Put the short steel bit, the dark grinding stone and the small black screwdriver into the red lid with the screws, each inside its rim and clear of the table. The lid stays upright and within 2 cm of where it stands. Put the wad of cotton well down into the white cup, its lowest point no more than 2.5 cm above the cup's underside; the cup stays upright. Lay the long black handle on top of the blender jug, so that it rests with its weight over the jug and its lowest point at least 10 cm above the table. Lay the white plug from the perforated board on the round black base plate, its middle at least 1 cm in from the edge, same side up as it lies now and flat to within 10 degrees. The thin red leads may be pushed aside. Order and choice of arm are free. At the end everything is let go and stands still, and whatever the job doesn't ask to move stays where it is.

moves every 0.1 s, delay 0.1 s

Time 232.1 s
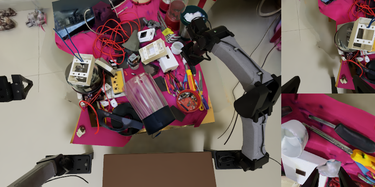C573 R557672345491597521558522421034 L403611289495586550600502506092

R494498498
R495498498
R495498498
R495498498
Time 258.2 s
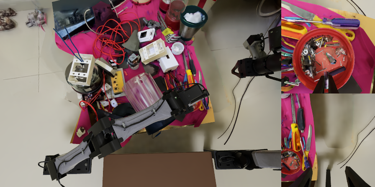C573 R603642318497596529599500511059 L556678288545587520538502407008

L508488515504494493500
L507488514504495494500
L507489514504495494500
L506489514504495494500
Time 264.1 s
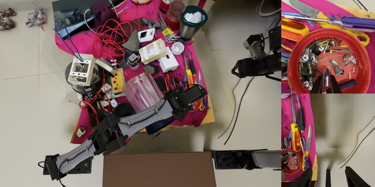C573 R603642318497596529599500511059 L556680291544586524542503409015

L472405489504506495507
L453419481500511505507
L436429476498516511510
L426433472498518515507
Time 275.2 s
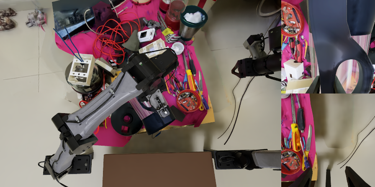C573 R603642318497596529599500511059 L511648291518598503415517450023

L501499501500500500530
L501499501500500500519
L501498500
L500496500
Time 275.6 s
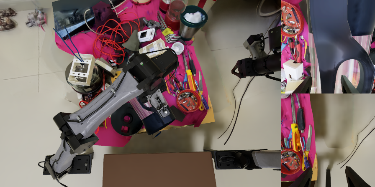C573 R603642318497596529599500511059 L511649291517598503415517450051

L499496499
L496474497504500495500
L491454493507500490500
L486448490507500489500
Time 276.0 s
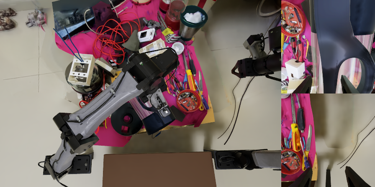C573 R603642318497596529599500511059 L511647291518598504415518451051

L483444489508500488500
L483454493507500490500
L483470495504500493500
L479483500502494497500
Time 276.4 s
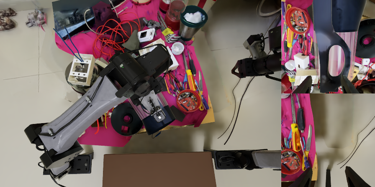C573 R603642318497596529599500511059 L506634287525596509416526453051

L473487503502488500500
L458487514502474502500
L446486523503462503500
L446488525504462503500
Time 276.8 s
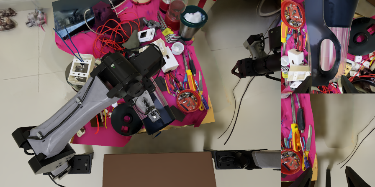C573 R603642318497596529599500511059 L497634289519597512423522440051

L450490521503466503500
L454493517503466503500
L453495517503464503500
L440497521503455504500
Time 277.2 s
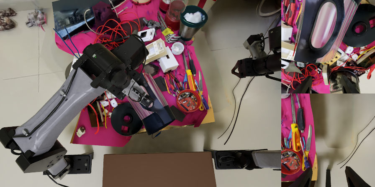C573 R603642318497596529599500511059 L484634296509598518445520419051

L429497526504448505500
L433508527502447507500
L443519524500449508500
L460522516500458507500
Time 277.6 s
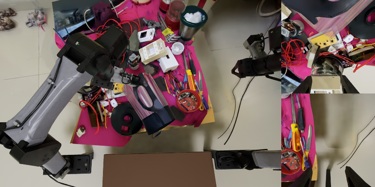C573 R603642318497596529599500511059 L466636305494598521488520403051

L472526512499466506500
L483537512499467507500
L490547514500464508500
L496551514501465507500
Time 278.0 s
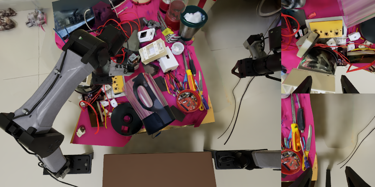C573 R603642318497596529599500511059 L462644308484598515514518403051

L501548513502468506500
L500535512501480504500
L498526511499492503500
L496519510497501502500
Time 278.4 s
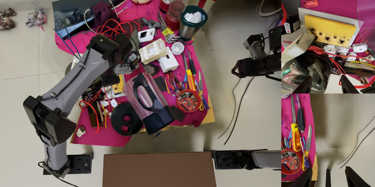C573 R603642318497596529599500511059 L462660311474596505537515408051

L494515510497505502500
L494512508497506501500
L492511507496506501500
L491509507497505501500
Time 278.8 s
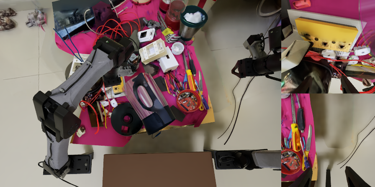C573 R603642318497596529599500511059 L462664311472596502531511406051

L492509506497504501500
L493509503497502501500
L493511501497501501500
L493509501
